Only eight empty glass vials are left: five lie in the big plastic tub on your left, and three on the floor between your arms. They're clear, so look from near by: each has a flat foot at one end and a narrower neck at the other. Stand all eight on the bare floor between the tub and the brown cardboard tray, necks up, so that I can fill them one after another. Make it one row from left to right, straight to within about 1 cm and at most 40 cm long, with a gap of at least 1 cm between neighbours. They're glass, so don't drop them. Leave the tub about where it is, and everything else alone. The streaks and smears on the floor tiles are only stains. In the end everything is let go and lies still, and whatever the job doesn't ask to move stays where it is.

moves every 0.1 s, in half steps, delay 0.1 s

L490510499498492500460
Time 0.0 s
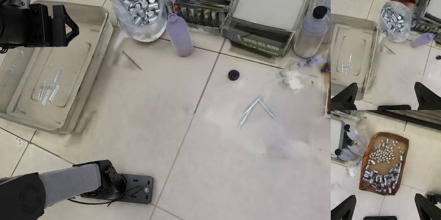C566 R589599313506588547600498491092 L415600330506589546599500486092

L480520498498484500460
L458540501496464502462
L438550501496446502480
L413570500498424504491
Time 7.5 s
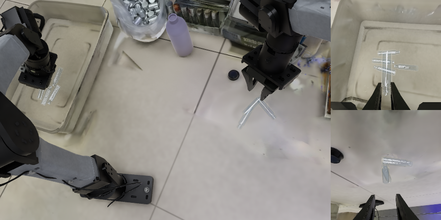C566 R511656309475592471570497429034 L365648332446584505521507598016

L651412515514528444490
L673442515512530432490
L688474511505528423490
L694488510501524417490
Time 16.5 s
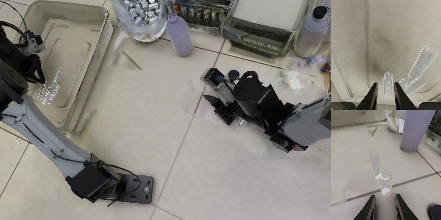C566 R482669320432546558564498577033 L347669341499598481599498486028

R554390476501512508500 L510498499
R579400471494520503500 L510498499
R609420466486532498500 L506494499
R625434466481542494500 L502490500
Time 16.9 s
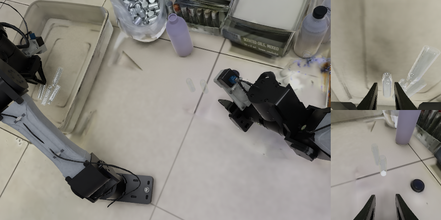C566 R494662313439555557567498574033 L348670340500598480599497486028

R622450472483546494500 L500502502500502500500
R613458483490546497500 L500514502
R576478495496536500500 L500518502
R545494503500526504500 L502522498
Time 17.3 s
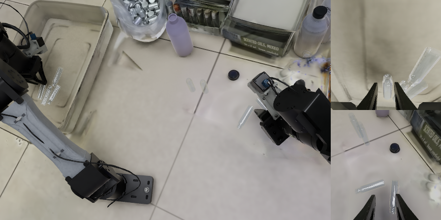C566 R516660304460571557579496561033 L348672340500598480599497485028

R519492510503518506500 L502514498
R511486509503514508500 L502510500
R503478512505510509500 L502508500
R501478510505508509500 L502508500
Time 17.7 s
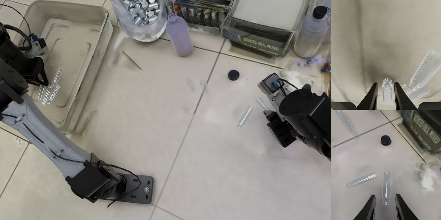C566 R518662303463572559582496557033 L348673340500598480599497485028

R501478510505508509500 L502508500
R501478510505508509500 L502508500
R499480508503506510500 L502508500
R499482508503504508500 L502508500
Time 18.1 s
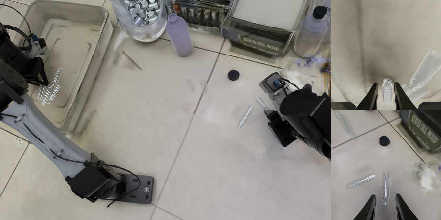C566 R519662304463572559583496556033 L348673340500598480599497485028

R499486506503504506500 L502508500500500500481
R498490504 L502508500500500500481
R498494502 L504506498498500498491
R498496502 L504506498498500498493
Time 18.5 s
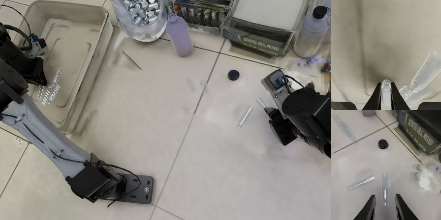C566 R519660304463570561584498554033 L348673340499598481599498485016

L498478504502500502493
L495452509504500504493
L497420510508500503490
L496390517513498507490
L526368513525498505490
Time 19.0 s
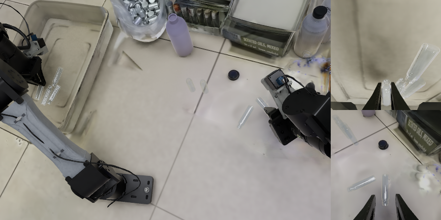C566 R519660304463570561584498554033 L349668339502597478599495485016

L555352510537496506490
L603354502559494501490
L637372499574492496490
L668402489581496483490
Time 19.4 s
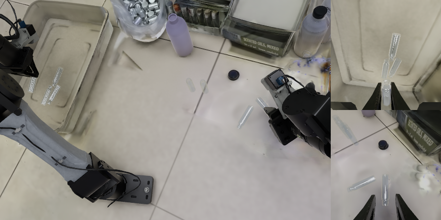C566 R519660304463570561584498554033 L361650338497600501599503485016

L682424487582500475490
L692442486581510467490
L695448484580518461490
L697454484578530457490
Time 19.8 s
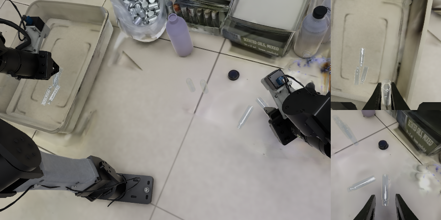C566 R519660304463570561584498554033 L385643335503592538598504482016

L699458481575538453490
L701464477569552450490
L702470469563564449490
L699480465554574448490
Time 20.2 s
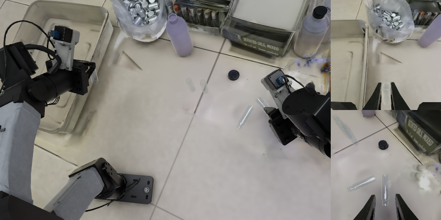C566 R519660304463570561584498554033 L419639333533562571590501457016

L696490458546584448490
L672506454531582452490
L647522451518576460490
L616540455506564467490
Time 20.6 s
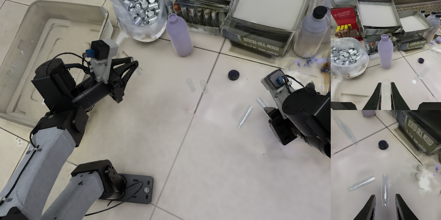C566 R519660304463570561584498554033 L447640330571531563565504424016

L592548457503556473490
L562558465496542482490
L545564469492532487490
L530558477495520491490
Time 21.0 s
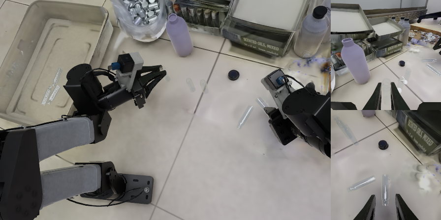C566 R519660304463570561584498554033 L457648327585522547547504412016

L520558482493514493490
L510550485491510495490
L507544489493508495490
L505532493498506496490
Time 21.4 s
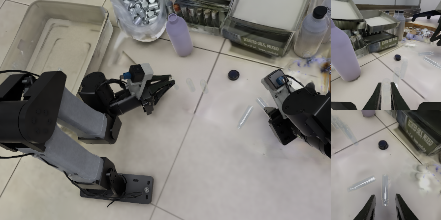C566 R519660304463570561584498554033 L460658325588520543543503410016

L502530496496504496490
L502514496
L502508498496504498490
L500508498492502499490
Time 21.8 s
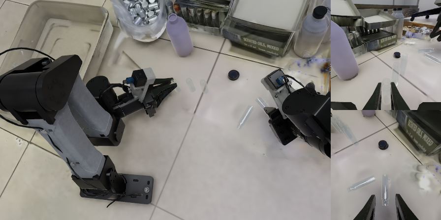C566 R519660304463570561584498554033 L460662325589519542542504409016

L500506500494502499490
L500506500494500499490
L500506500494500499490
L500508500492502499490
L500506500494500499490
L498506500
L498506498
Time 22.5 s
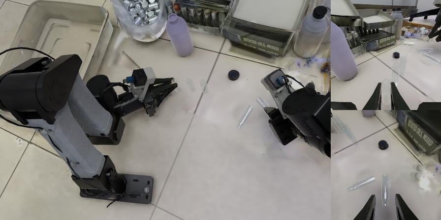C566 R519660304463570561584498554033 L461662325590518540540503409016

L498506498
R494516499 L498498500498498500518
R490534497 L498492502500498500518
R495564491497500494500 L498492502500498500512
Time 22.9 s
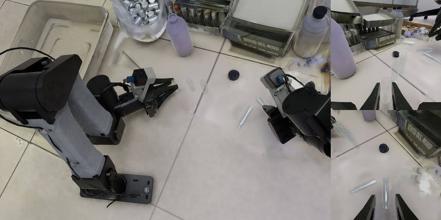C566 R516658307460566564585500553033 L460664324589521540541498409032

R508592481491500491500 L499486506506500499500
R516590478489500489500 L499470508510500499500
R520578480489502489500 L501452508516500498500
R516554480491502491500 L500428514520500498500
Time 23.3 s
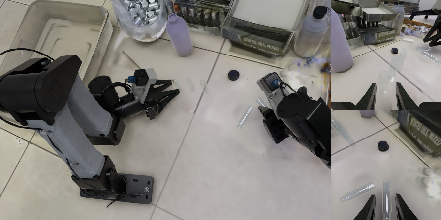C566 R516667307461566564585499553033 L460664324589522539541495409032

R516540480491500493500 L498420514518500498500
R514530482493500495500 L488404517520494500500
R512530481493500495500 L478390523522490500500
R510530481493498493500 L441382529520472500500
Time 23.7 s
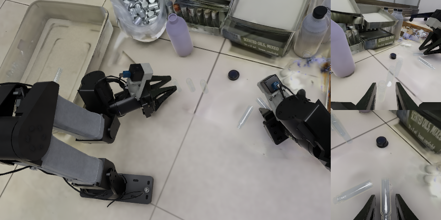C566 R517668307462566564585499552033 L459655323588524540543493410032

R512530481491500493500 L407382533516454502500
R508524485493498495500 L369398533506432501500
R505514487 L343412536498416502500
R501510492498498498476 L327430536484404498500
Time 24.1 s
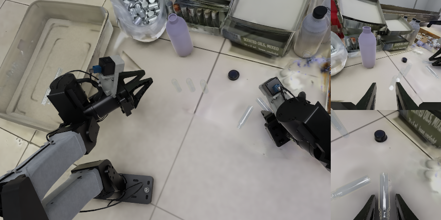C566 R518671306464569563586498552033 L444646324574528561566486426032

R497506494498498498476 L319440535473400497500
R498504498500500500490 L313452533465398492540
R500502498500500500494 L308462532457398491540
R494482503500500502494 L310472528450400488528
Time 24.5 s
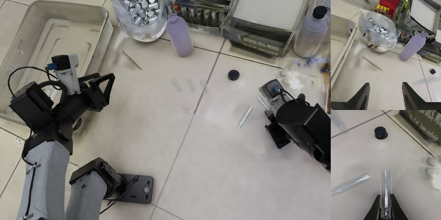C566 R518672305464569563585498552016 L416643327536545581592468477062

R487458510503500506494 L307478524444400486510
R485436512499502510490 L311482519441400491505
R480414518498504514490 L311482517437402495500
R461398533481516530490 L317492517432404504500
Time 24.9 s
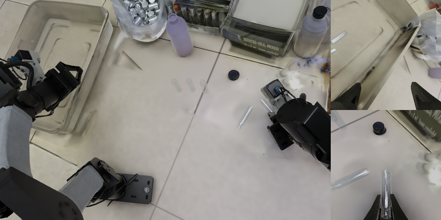C566 R520671303467573560586497551016 L390646329507576565583460539081

R448390542467528542490 L323502516429408512500
R437398549446546554490 L349522513438422521500
R431408548433556562490 L370536511449434530500
R429424546423564563490 L420544505469458526500
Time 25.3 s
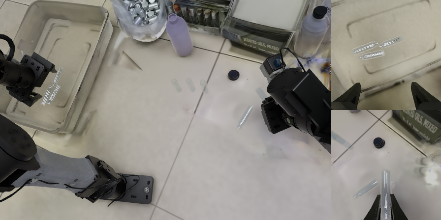C566 R515658309467583546593520530016 L365655330488597519554490583081

R428432542416568562490 L452542503486476520500
R428436540414570560490 L469512508500488516500
R430438540412572556490 L483500506501494512500
R432442538409574551490 L487494508503496510500
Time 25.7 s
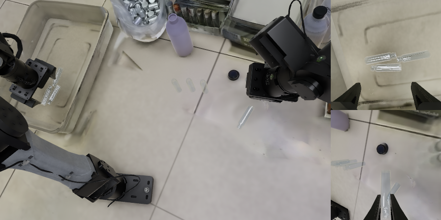C566 R508653313462590523590542486016 L361661329482598510547500588081

R432446538409574547490 L489494509505498507500
R434452538410574542490 L491494509505498507500
R438458537410572536490 L491494511505498507500
R444470535415564530490 L493494507
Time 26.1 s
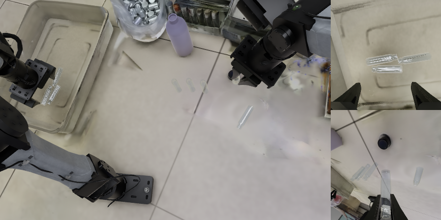C566 R498650318451587494564531430016 L360661330479597510546501589081

R447480532421558527490 L496494504
R460514523434548522490 L498494502
R474540515443538516490 L498496502
R483548512461524512490 L498494502
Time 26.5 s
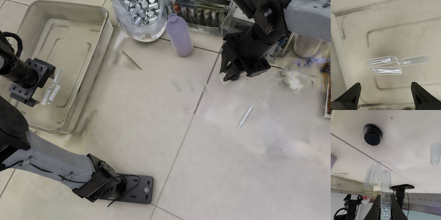C566 R492655320442578478541505409016 L359661330478597510545501589081

R493548509477516511490 L500496502
R496536502487508508490 L500496502
R498530496491504505490 L500496502
R498518500494502505490 L500496500
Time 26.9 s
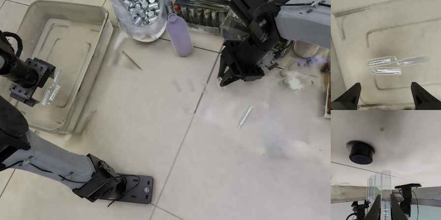C566 R491662321439576476536499407016 L359661330478597510545501589081

R500508500494500505490 L500496500
R500502500496500504490 L500496500
R498500502497500506490 L500496500
R498498502497500506490 L500496500
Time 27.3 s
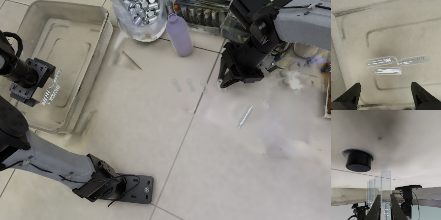C566 R491664321439576475535498406016 L359661330478597510545501589081

R498498500497500506490 L498496500
L498496502
L498496502
R502500504
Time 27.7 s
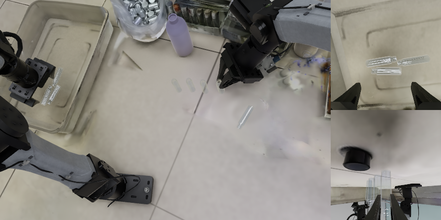C566 R490664320438574474536498407016 L359661330478597510545501589081

R502502504
R502502504
hold
hold
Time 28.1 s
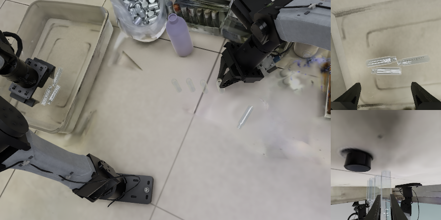C566 R490664321437573474535497406016 L359661330478597510545501589081

hold
R500504500 L496514500
R500510500 L494530501
R502510500 L497554494
R502506500 L502574486493502495500
R502506498500500498518 L508576485491502493500
